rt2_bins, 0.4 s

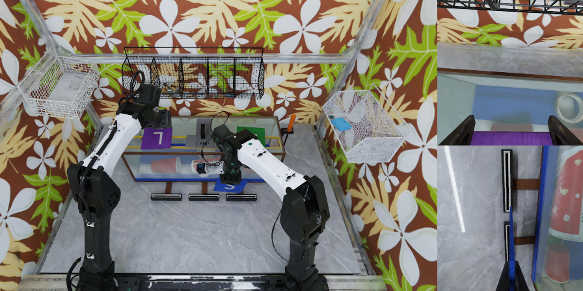R 322 -84 160, 9 13 -99, 100 -2 9, 4. L 551 184 236, 64 3 -76, 5 -100 0, 75. Camera -118 -54 895, 63 0 -77, -1 -100 0

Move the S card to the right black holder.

0 134 115 122 103 129 128 255 128 128 128 128 128 128 49
